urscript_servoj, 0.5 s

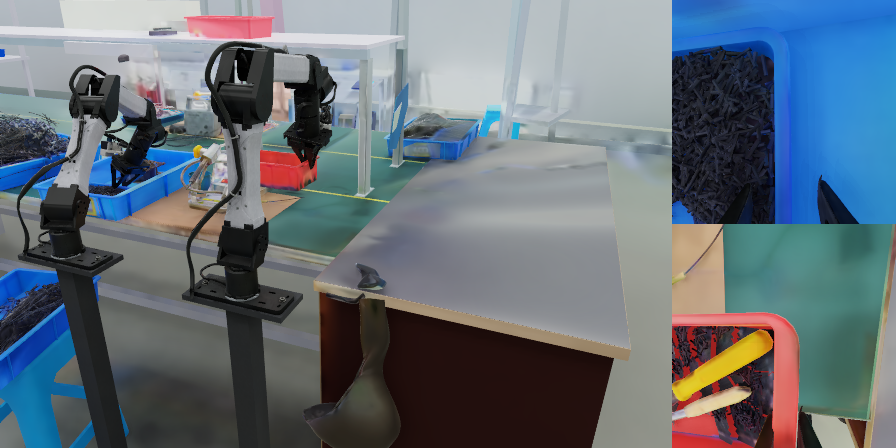R joints 1 96 87 -65 -7 3, 366 -205 175, 29 13 -95, 0 -99 -13, 12. L joints 17 136 109 -68 -31 -72, 393 444 26, -22 49 -85, 97 3 -24, 39. Camera -773 -751 556, 85 35 -40, 38 -92 0
servoj([0.0097, 1.6713, 1.5213, -1.1325, -0.1151, 0.0511]) # right
rq_move(220) # right
servoj([0.2981, 2.3801, 1.9107, -1.1893, -0.5475, -1.2626]) # left
rq_move(147) # left

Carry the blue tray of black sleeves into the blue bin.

servoj([0.0097, 1.6723, 1.5214, -1.1326, -0.1151, 0.0511]) # right
rq_move(255) # right
servoj([0.2825, 2.3682, 2.0195, -1.3371, -0.5433, -1.2860]) # left
rq_move(144) # left
